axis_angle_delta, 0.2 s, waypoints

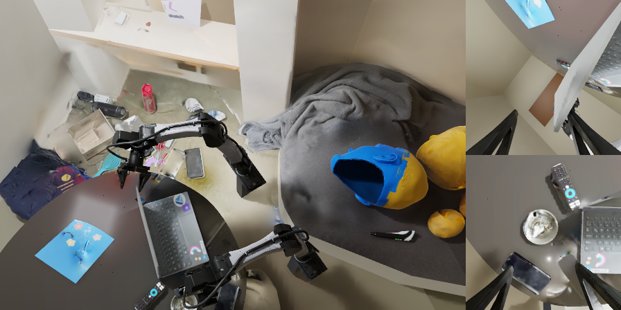R -452 -164 135, -40 8 -91, 18 98 0, 91. L -478 299 222, -62 -70 -35, 72 -34 -60, 70. Camera -489 -466 1821, 23 38 -90, 85 -53 0

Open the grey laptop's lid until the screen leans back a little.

left position: -4.2 1.7 -3.3; rotation: -0.31 -0.77 -0.55 10.2; gripper: 6.9
